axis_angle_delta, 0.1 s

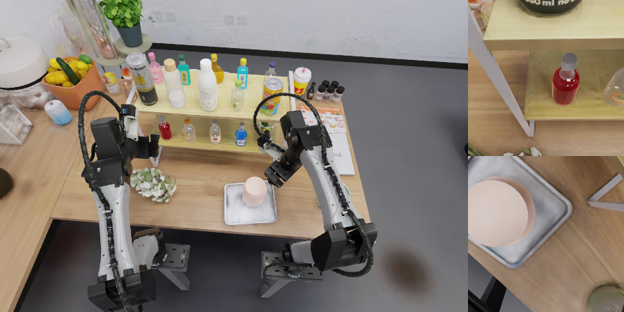R 236 -158 226, 19 11 -98, 76 -64 7, 93. L 270 277 313, 84 2 -54, 1 -100 -1, 93. Camera -193 -22 932, 56 2 -83, 7 -100 3

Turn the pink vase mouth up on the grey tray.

right position: 0.0 2.5 -2.3; rotation: -0.26 0.26 0.93 12.4
